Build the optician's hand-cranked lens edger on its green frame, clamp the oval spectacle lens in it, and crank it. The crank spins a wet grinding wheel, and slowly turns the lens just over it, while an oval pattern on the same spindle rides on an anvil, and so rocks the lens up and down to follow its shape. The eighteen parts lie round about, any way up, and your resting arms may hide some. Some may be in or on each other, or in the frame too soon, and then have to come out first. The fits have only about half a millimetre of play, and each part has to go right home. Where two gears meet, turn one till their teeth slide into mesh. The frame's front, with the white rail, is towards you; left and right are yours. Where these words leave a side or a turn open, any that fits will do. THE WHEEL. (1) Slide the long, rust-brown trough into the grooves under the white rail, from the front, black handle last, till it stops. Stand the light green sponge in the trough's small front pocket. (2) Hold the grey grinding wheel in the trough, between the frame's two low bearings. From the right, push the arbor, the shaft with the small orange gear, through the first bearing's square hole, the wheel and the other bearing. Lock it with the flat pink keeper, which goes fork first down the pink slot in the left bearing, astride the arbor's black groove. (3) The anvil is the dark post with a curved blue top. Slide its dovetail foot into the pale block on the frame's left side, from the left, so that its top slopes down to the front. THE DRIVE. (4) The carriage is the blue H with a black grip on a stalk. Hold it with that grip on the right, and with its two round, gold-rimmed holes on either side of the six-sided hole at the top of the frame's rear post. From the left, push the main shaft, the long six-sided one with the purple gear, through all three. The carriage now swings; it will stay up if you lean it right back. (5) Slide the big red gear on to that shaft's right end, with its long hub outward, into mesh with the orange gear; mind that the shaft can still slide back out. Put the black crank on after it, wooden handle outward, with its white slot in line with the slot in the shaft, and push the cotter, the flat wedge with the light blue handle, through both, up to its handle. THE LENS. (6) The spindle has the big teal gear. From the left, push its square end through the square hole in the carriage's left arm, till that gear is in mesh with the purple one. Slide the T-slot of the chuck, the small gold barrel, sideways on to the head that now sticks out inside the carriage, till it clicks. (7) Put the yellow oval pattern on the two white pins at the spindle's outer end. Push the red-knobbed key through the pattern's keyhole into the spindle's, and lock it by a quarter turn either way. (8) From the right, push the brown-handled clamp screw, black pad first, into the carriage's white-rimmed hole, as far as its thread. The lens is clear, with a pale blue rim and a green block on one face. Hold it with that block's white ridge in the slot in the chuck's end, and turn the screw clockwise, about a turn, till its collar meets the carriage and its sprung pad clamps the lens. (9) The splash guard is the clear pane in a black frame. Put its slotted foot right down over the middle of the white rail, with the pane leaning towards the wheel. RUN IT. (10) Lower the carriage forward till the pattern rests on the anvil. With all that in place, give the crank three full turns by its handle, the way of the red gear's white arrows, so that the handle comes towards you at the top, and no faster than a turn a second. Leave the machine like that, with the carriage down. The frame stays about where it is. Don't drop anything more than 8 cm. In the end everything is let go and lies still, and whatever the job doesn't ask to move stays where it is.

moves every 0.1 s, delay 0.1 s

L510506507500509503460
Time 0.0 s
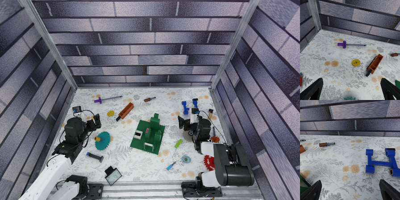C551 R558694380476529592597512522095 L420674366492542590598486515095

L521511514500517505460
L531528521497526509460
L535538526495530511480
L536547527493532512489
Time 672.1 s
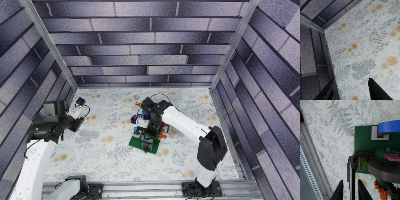C551 R498686338468594487533524591026 L409660356488572568585543469055

R527453513503497500519 L500507498496500498500
R531451530509497503510 L503506497497501498500
R533452541513496505500 L503506497497501498500
R539462548515496505500 L503506497497501498500
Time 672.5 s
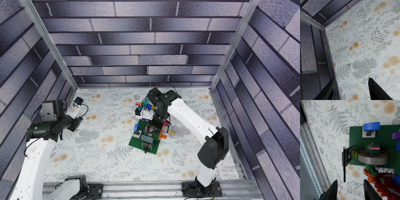C551 R505671348464593496532517593044 L408660356488573568585542470055

R543472550515497504500 L503506497497501498500
R543479547513497504500 L503505498497501499500
R541480547513497505500 L502504499
R534483546514497506500 L501503499
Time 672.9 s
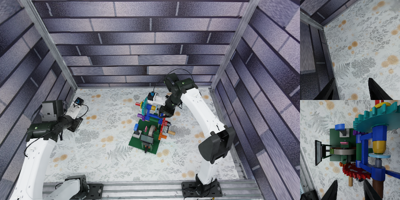C551 R520664366461591511534503594044 L409662356489574566586541468055

R529487545515497506500
R521495537513497506500
R516500533512497506500
R511502523508498505500
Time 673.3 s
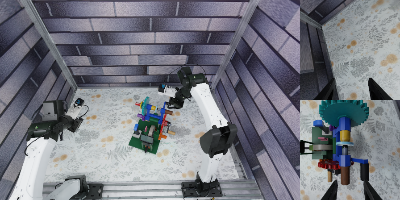C551 R531664379458588522535494593044 L409662356489575565586540467055

R509505515504499504500
R503503509502499504500
R500501505501499504500
R497498502501499503500
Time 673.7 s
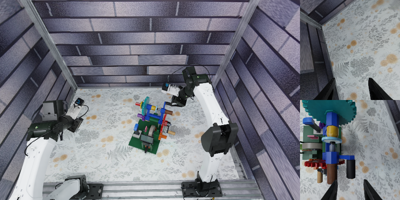C551 R534666382457587524535491593044 L409662356489575565586540468055

R497498501501499503500
R497498501501499503500
R497498501500499503500
R498497500
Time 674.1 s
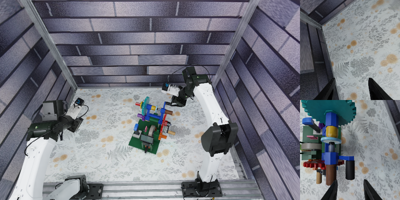C551 R533666383456587524535492593044 L409662356489575565586540468055

R499497500
R500497501
R500498501
R500498501
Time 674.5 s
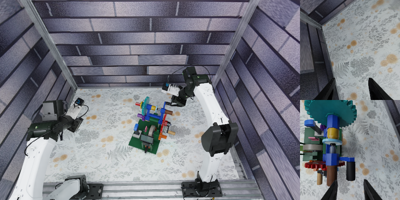C551 R533666382455586524535492594044 L409662356489575565586540468055

R500498501
R500498500
hold
hold
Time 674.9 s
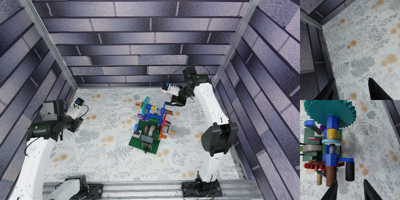C551 R533665383454586524535492593044 L409662356489575565586540468055

hold
R497505504502501499500
R494510507503502499500
R493511508503502499500
R493513505502502499500
R492510504502502499500
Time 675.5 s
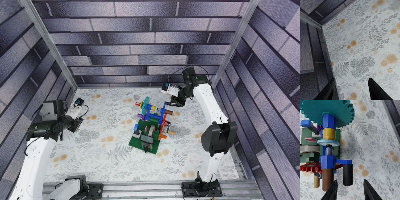C551 R532668385454585525535491593044 L409662356489575565586540468055

R493511502
R495508501
R496506500
R496506499501501498500
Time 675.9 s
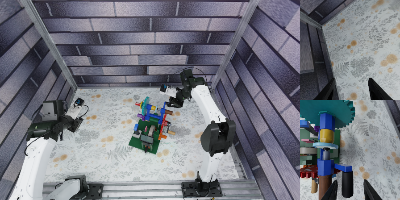C551 R530672385454585525536492593044 L409662356489575565586540468055

R495506498
R496505497
R497505497
R499502498
